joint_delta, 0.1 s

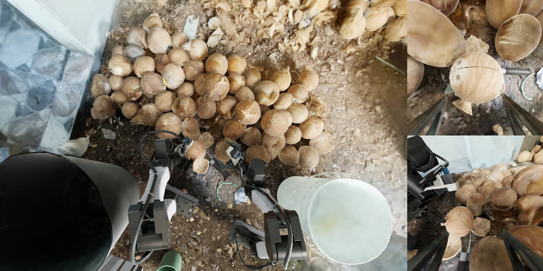R joints 31 117 40 51 -44 -11, 307 111 177, 20 93 -31, 96 -25 -14, 91. L joints 32 85 24 -19 30 39, 222 255 115, 40 -33 -86, -22 -94 26, 91. Camera 257 184 1045, 9 4 -100, 44 -90 0

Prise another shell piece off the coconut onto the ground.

R500500500500500500501 L489516501500500493501
